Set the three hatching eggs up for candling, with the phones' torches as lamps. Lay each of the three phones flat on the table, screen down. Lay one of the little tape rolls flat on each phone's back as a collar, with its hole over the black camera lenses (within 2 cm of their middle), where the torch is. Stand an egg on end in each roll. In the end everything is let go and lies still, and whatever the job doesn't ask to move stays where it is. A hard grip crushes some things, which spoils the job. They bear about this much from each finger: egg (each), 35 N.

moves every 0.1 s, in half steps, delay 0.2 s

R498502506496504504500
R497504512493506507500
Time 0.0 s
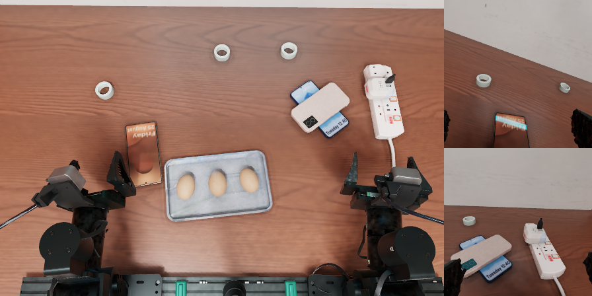C571 R575652296516509598597482486096 L440654296495513599594467509095

R494506527483514513500
R495500535478524522500
R494490545476534526500 L502502502494500500500
R498486550478542530500 L506506504488502501500
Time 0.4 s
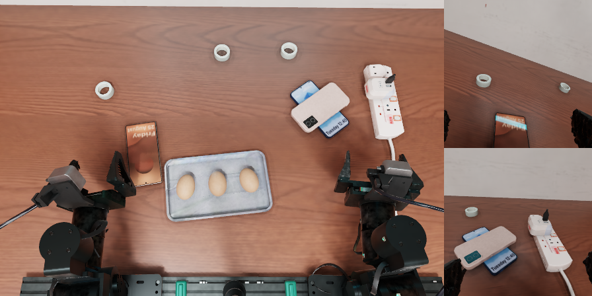C571 R572656299516522596598484488096 L440654296495513599594467509095

R501482556482546532500 L513512507474502504500
R499484556483546534500 L517504509466504507500
R493486557483546534500 L517488511465502509500
R487484559485544535500 L513478515465502511500
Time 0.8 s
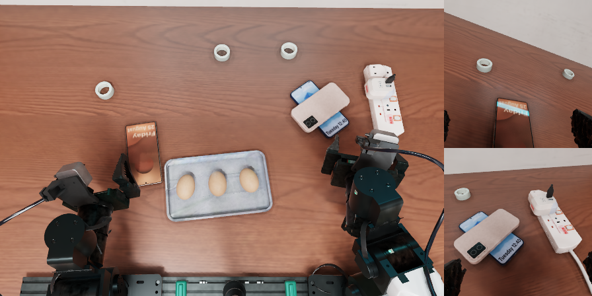C571 R569659308528544585596489474096 L442661297498530595594468512095

R483482564487544535500 L514480519465502511500
R481484564489542535500 L514482521463502511500
R479486566487542535500 L516484523463502511500
R477492566485542535500 L516484525465502511500
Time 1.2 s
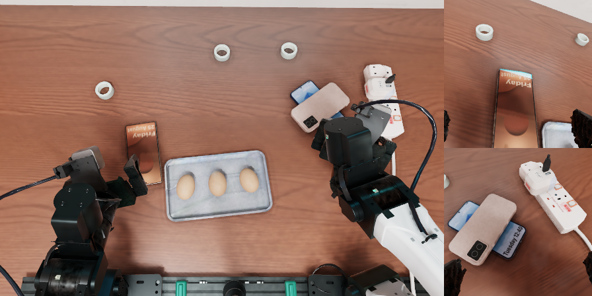C571 R567661316537564568590494457096 L446665297499556583596477516095

R473496568485540535500 L516484527467502509500
R476500570485540535500 L518484527465502509500
R477504568483540536500 L521486530464500507500
R475508568481540536500 L521486532466500507500
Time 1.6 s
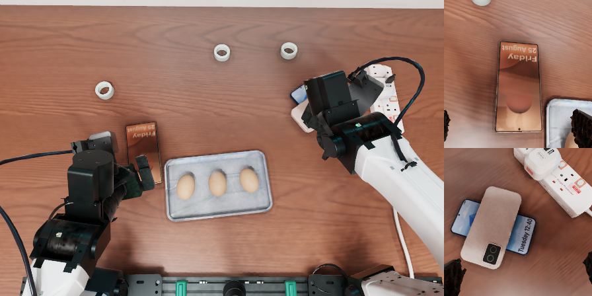C571 R563663325539579548581496442096 L449669298498578563598488518095

R477516566481538534500 L519494533468500507500
R477522566483538534500 L519496535470502506500
R484532553488530527500 L515502537480500504500
R491536541495522518500 L513504537490500503500
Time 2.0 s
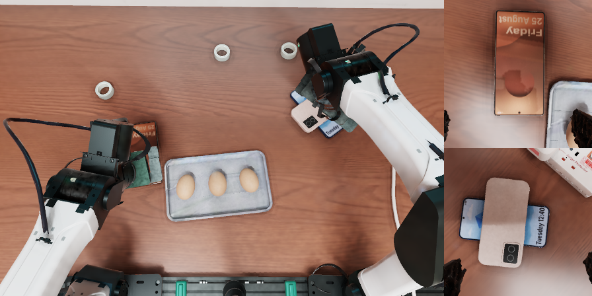C571 R560666334533590527570495429096 L452673299495592539598498518095

R496534526497516512500 L511504531
R500526522497512508500 L511500531502500500500
R504518522498510506500 L511494531
R505516518500508504500 L508494527
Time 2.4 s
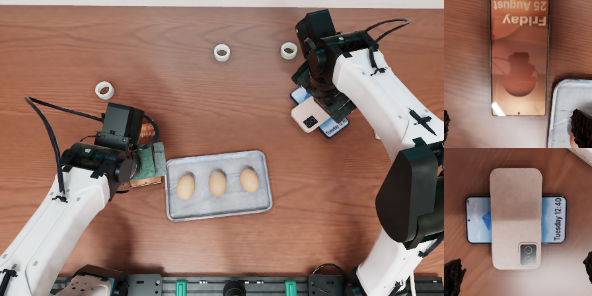C571 R558672338528594521564498423096 L452678301493595531598501517095

R507514515500506502500 L508492529506500500500
R507516515 L508494527
R507518517 L508498525
R509518517 L508496527508500497500
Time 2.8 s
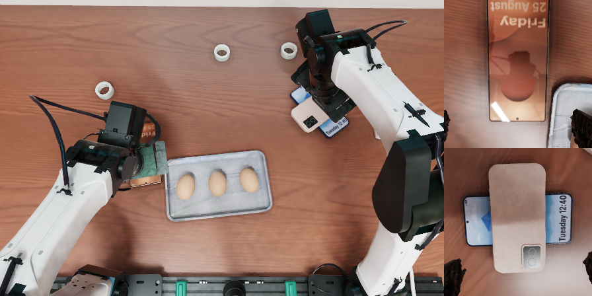C571 R559674339527595518563497422096 L452680301493595530598502517095

R509514513 L506494524506498498500
R509512509 L505494518
R509510507 L505492516
R507510507 L505490516
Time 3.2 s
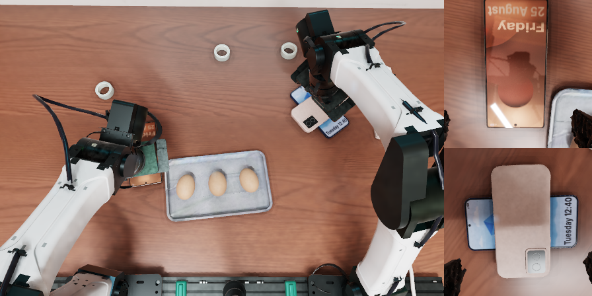C571 R559675340527594519562498422096 L453680303493595531598501517095

R506508505 L505490516
R504502506 L505490516
R502496504 L505490516
R502496504 L505488516
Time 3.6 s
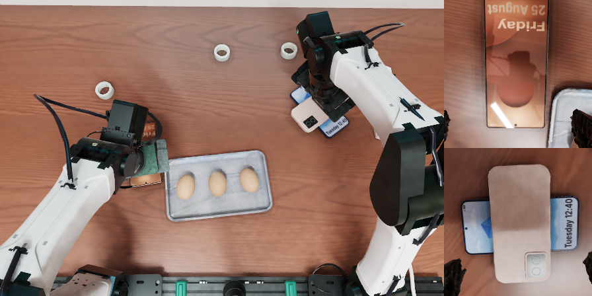C571 R559677341527595518562498421096 L453681303493595531598501518095

R500496504 L505490512
R500496504 L503494508
R500496504 L502498504
hold
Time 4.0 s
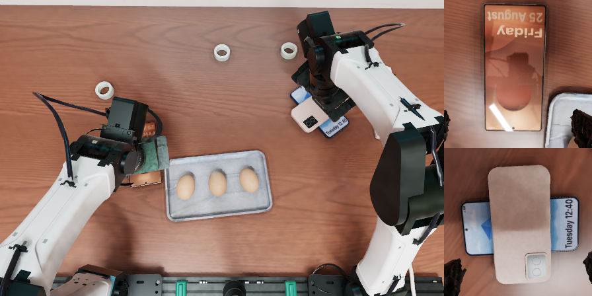C571 R559677341527595519561498421096 L453679304493594532598500518095

hold
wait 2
R504512500
R508524503
R514546503
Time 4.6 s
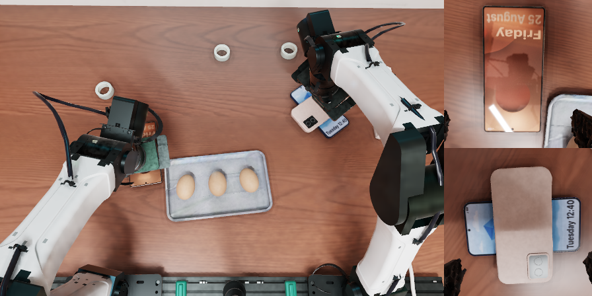C571 R559677342527594519561499421096 L453679305494594533598500518095

R520564494
R519568484492500497500
R514562481490498497500
R509552483492498497500
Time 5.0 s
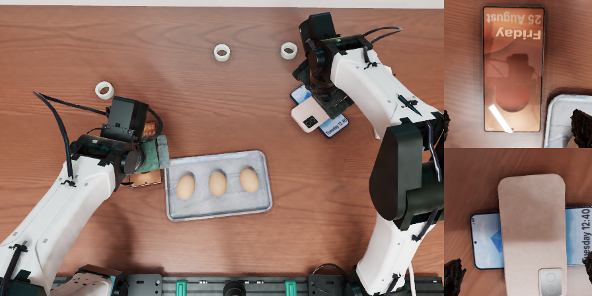C571 R561683345527594522560502420096 L453679305494594533598500518095

R509546483494498496500
R509542481492496497500
R508538479492496497500
R509532481492496499500
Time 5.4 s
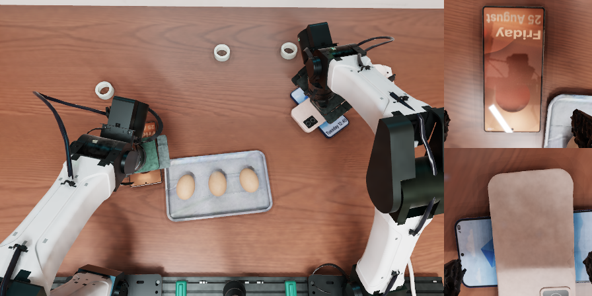C571 R562689345527594522559502419096 L453679305494594533598500518095

R507532481492496499500
R505532482492496499500
R504534480492496499500
R502530478492496497500
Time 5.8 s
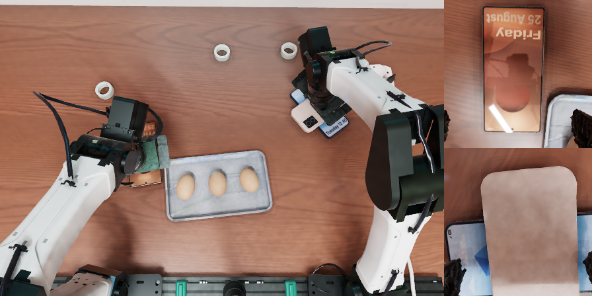C571 R562691345527594522559502419096 L453679305494594533598500518095

R502524480492496499500
R503520482494496498500
R503516482494496498500
R502516480492496499500
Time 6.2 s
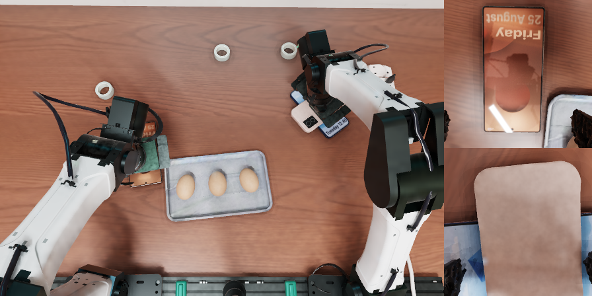C571 R563693345527594522559502419096 L453679305494594533598500518095

R502514480492496499500
R503512484494496498500
R501508490
R500504494
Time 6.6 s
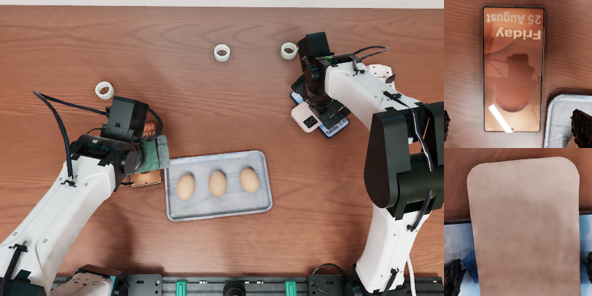C571 R563695343527594520560499420096 L453679305494594533598500518095

hold
hold
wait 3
R500502496
hold
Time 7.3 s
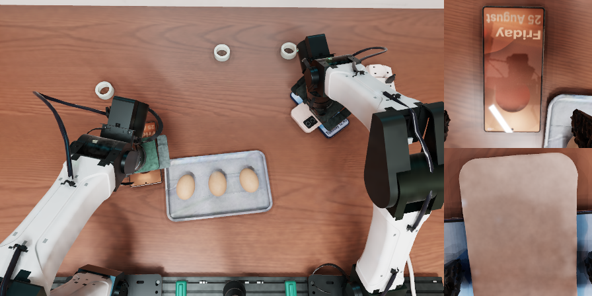C571 R563695343528594520560499420096 L453679305494594533598500518095

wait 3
R500502498498500500495
R500502498498500500495
R498500498500500500490
R498500500500500500490
R500500498500500500490
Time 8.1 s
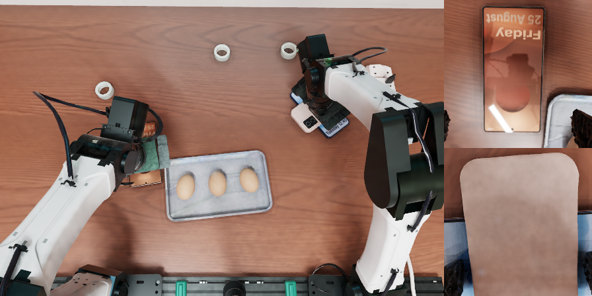C571 R563695343527594520560499420087 L453679305494594533598500518095

R500500498500500500490
R500500498500500500490
R500500500500500500490
R500500500500500500490
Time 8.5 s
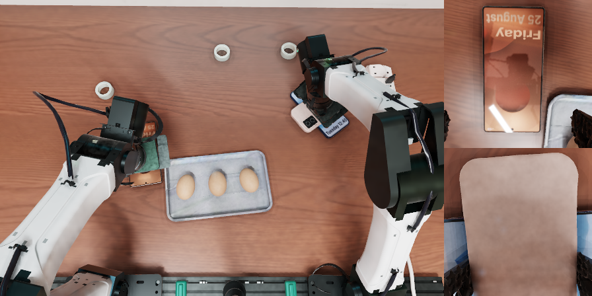C571 R563695343527594520561499420075 L453679305494594533598500518095

R500500500500500500495
R500500500500500500495
R498490502502500500495
R498480506504500502505
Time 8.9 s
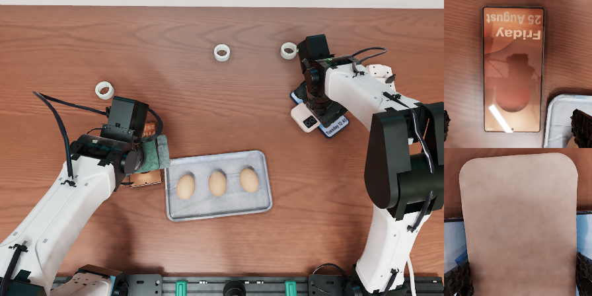C571 R563695343527594520561499420075 L453679305494594533598500518095

R497454512512500503500
R495426516518500503500
R494404504522500504500
R492380503526502504500
R493384483526502504500
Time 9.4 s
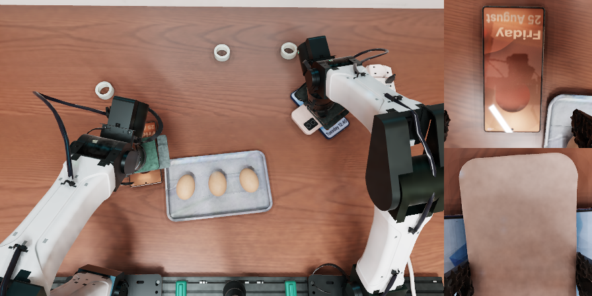C571 R563694340527594518561498421075 L453679305494594533598500518095

R495402468522502504500
R495426458518504503500
R494446452514504501500
R492456448514504501500
